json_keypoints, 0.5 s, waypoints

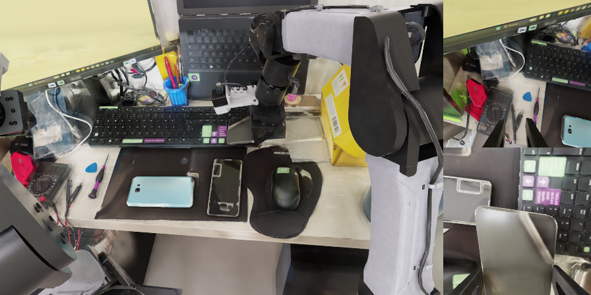R 376 -15 86, 4 22 -97, 99 12 6, 72. L 250 410 206, 61 15 -78, 26 -97 2, 24. Camera -85 -4 561, 63 10 -77, 10 -99 -5
{"right": {"points": [372.0, -42.1, 202.9, 330.4, -20.8, 83.1, 421.9, -9.4, 89.0]}, "left": {"points": [176.7, 391.6, 299.0, 256.0, 388.2, 206.3, 244.7, 431.0, 205.6]}}

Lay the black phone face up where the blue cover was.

{"right": {"points": [325.1, 151.9, 195.8, 297.3, 175.8, 78.7, 348.2, 178.9, 78.4]}, "left": {"points": [176.7, 391.5, 299.0, 256.0, 388.3, 206.4, 244.7, 431.0, 205.7]}}
